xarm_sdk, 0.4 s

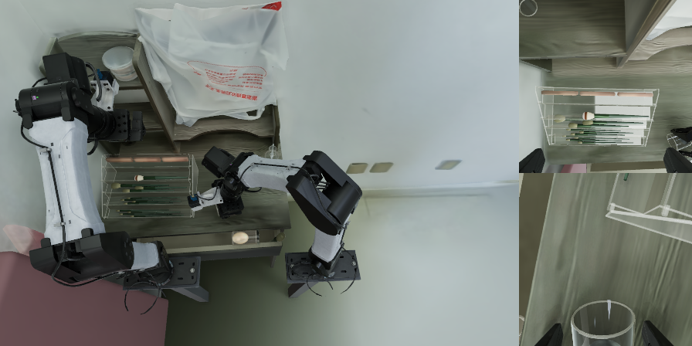R 183 62 33, -7 33 -94, 96 27 3, 63. L 279 274 300, 45 -1 -89, 0 -100 1, 95. Camera -148 -31 858, 48 -3 -88, -4 -100 1
right.set_servo_cartesian([183.0, 62.4, 32.6, 178.3, -19.9, 106.0])
right.set_gripper_position(569)
left.set_servo_cartesian([278.5, 273.8, 299.5, 179.1, -26.8, 0.4])
left.set_gripper_position(850)

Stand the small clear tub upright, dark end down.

right.set_servo_cartesian([175.1, 57.6, 28.1, 180.9, -14.7, 106.2])
right.set_gripper_position(580)
left.set_servo_cartesian([278.5, 273.8, 299.6, 179.1, -26.8, 0.4])
